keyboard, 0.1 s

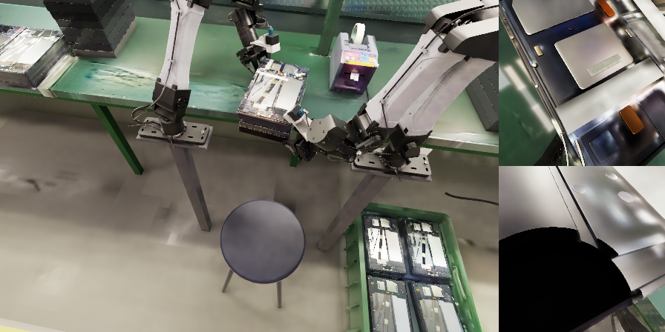R 130 589 503, -57 54 62, 64 -20 75, 57. L 49 557 753, 39 74 -54, -75 -8 -65, 42. Camera 603, 1 83 56, 100 -1 0

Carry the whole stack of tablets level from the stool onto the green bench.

R> x1 L> x2
